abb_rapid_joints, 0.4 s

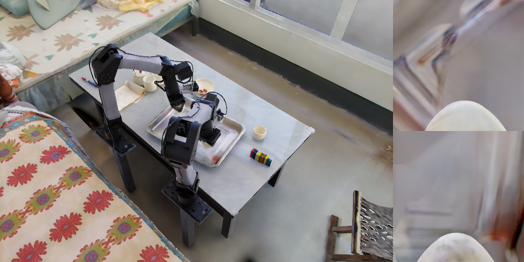R joints 23 77 51 -54 3 15, 228 -136 85, 16 3 -99, 14 -99 -1, 55. L joints -22 93 66 -52 3 7, 298 107 85, 15 -10 -98, -50 -87 1, 57. Camera -387 -638 1106, 47 43 -77, 68 -74 0
T_ROB_R: MoveAbsJ [23.4,77.1,51.1,-54.1,3.0,15.0], vmax, fine, tool0;
T_ROB_R: g_MoveTo 54.7;
T_ROB_L: MoveAbsJ [-22.1,93.0,65.9,-52.1,2.7,7.3], vmax, fine, tool0;
T_ROB_L: g_MoveTo 56.9;

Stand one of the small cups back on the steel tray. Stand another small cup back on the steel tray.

T_ROB_R: MoveAbsJ [24.7,79.7,46.0,-45.1,4.3,17.1], vmax, fine, tool0;
T_ROB_R: g_MoveTo 14.4;
T_ROB_L: MoveAbsJ [-23.6,96.1,62.2,-44.2,2.1,6.1], vmax, fine, tool0;
T_ROB_L: g_MoveTo 15.9;
